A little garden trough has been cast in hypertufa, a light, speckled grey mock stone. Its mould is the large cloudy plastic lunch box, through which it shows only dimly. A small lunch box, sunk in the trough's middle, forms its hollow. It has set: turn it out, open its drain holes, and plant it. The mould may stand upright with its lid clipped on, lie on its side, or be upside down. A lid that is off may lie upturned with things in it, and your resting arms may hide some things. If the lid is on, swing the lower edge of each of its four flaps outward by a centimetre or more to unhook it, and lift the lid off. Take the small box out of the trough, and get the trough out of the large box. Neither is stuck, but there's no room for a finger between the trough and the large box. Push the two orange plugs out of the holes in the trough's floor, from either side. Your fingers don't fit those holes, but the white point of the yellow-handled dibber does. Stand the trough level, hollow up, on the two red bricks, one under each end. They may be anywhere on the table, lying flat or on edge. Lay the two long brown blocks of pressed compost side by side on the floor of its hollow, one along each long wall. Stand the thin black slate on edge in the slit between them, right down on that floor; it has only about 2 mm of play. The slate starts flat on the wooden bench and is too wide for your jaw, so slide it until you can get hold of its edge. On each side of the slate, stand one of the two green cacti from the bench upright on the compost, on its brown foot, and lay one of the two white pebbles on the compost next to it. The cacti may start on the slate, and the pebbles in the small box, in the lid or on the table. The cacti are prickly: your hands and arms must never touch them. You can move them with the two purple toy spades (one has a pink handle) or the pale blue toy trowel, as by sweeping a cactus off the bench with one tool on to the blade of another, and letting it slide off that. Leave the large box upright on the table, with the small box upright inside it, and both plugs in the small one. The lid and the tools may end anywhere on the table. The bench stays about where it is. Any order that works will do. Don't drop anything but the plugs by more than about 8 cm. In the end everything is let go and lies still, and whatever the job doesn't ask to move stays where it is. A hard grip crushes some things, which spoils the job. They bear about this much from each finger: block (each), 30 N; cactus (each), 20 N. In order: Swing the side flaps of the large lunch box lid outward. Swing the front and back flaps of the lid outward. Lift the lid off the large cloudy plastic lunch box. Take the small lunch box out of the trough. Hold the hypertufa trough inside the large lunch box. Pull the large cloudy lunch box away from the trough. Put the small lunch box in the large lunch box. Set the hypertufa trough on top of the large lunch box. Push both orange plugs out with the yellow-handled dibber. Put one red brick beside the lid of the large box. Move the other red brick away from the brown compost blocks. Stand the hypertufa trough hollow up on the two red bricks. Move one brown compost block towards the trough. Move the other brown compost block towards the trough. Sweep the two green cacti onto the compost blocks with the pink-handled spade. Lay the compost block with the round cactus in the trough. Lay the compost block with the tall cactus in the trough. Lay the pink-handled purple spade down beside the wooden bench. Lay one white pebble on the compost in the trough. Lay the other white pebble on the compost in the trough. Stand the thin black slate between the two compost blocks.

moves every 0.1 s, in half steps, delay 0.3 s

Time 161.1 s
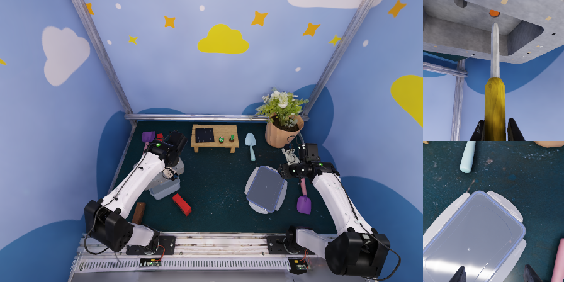C551 R593681353491587549598499519048 L440662354439566545440499420018

L502514504
L502506504
L502508504
L500516503
L499524501
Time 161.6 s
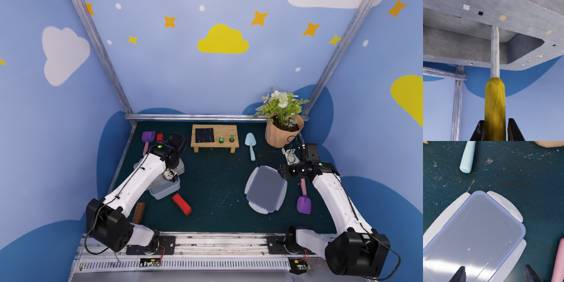C551 R593681353491587549598499519048 L439665354439566544440499420018

L497524503
L499526501
L501524501
L501514501
L501504501
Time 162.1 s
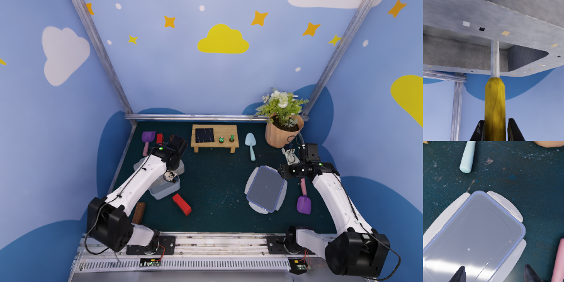C551 R593681353491587549598499519048 L439670355438565544441498419018

L503484500
L501468499
L501454499
L503440500
L503436497
